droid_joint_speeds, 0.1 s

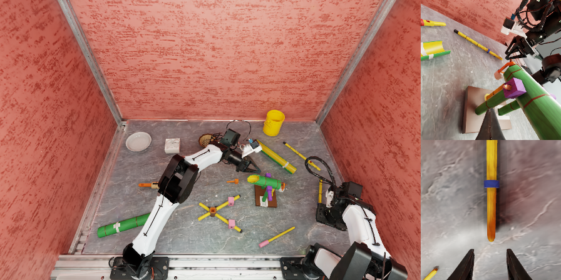R joints -31 61 32 -48 -4 -10, 166 -394 46, 21 -7 -98, -35 -94 -1, 34. L joints -37 143 114 -25 69 17, 350 -150 104, -39 -87 -30, -82 18 54, 0. Camera -116 61 883, 63 -1 -77, 0 -100 1

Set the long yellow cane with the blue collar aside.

[-0.03, 0.12, -0.03, 0.10, -0.03, -0.02, 0.64, 0.00, 0.00, 0.00, 0.00, 0.00, 0.00, 1.00]
